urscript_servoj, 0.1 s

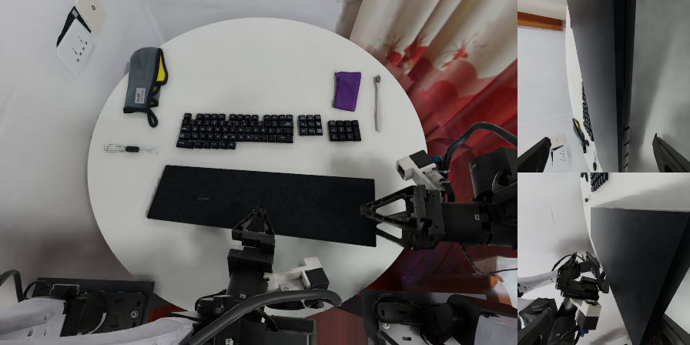R joints -9 69 30 -58 -67 -5, 161 -177 131, 10 92 -39, -6 -38 -92, 91. L joints -91 99 49 -25 -59 13, 141 1 88, 86 -15 -49, -50 -1 -87, 92. Camera 62 -7 558, 38 3 -93, 4 -100 -2
servoj([-0.1539, 1.1978, 0.5301, -1.0063, -1.1651, -0.0857]) # right
rq_move(2) # right
servoj([-1.5884, 1.7296, 0.8558, -0.4376, -1.0335, 0.2205]) # left
rq_move(0) # left

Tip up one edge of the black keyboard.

servoj([-0.1539, 1.1989, 0.5301, -1.0066, -1.1654, -0.0861]) # right
rq_move(0) # right
servoj([-1.4963, 1.7806, 0.7804, -0.2634, -1.0064, 0.3888]) # left
